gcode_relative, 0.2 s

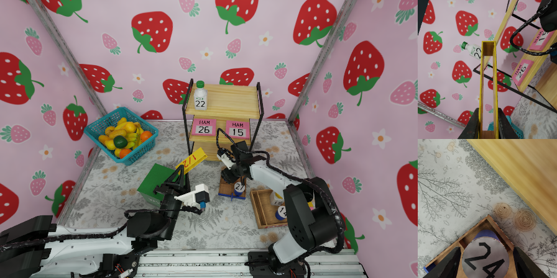R 345 -150 56, 36 31 -88, 65 -76 0, 60. L 227 23 297, 95 -25 18, 6 -43 -90, 17. Camera -52 -59 791, 63 0 -77, -1 -100 0

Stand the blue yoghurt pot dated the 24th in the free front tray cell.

T1 G91 G1 X0.0 Y0.0 Z0.0 A0.0 B0.0 C0.0 S60.1
T2 G91 G1 X0.0 Y0.0 Z0.0 A0.0 B0.0 C0.0 S0.0
